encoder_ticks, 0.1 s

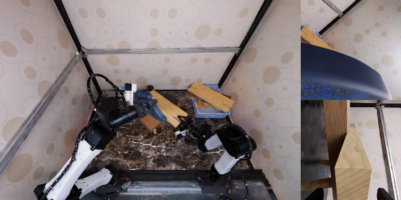R joints 15 99 16 83 -31 -91, 331 -123 138, 69 73 -1, 0 1 100, 65. L joints -39 58 77 -22 20 -51, 215 63 478, 52 -85 -4, -50 -35 79, 28. Camera -121 74 891, 65 0 -76, -1 -100 -1
2219,3180,2229,2992,1692,1014,65,1605,2704,2930,1797,2276,1464,28

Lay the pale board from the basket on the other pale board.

2127,3112,2151,2971,1626,1017,66,1605,2704,2930,1797,2276,1464,0
